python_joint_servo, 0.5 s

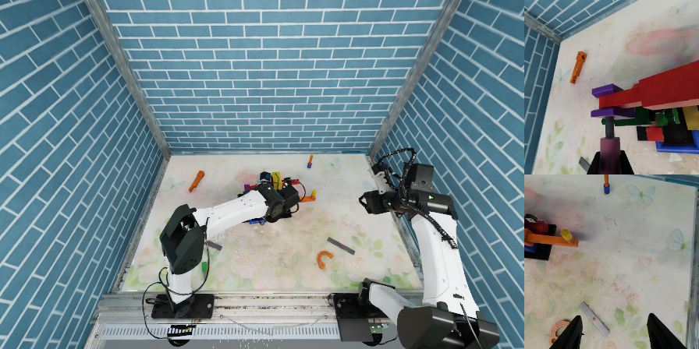R joints -15 61 67 -60 -18 -22, 274 -321 257, 60 14 -78, 23 -97 0, 54. L joints -54 108 90 -69 -53 -45, 320 90 189, 67 44 -60, 9 -85 -53, 14. Camera -123 35 861, 64 0 -77, 0 -100 -1
right.servo_j([-0.260, 1.068, 1.173, -1.053, -0.314, -0.385])
right.gripper.move(0.054)
left.servo_j([-0.946, 1.882, 1.569, -1.207, -0.932, -0.792])
left.gripper.move(0.014)

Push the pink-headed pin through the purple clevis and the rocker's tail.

left.servo_j([-0.917, 1.889, 1.578, -1.152, -0.928, -0.749])
left.gripper.move(0.000)
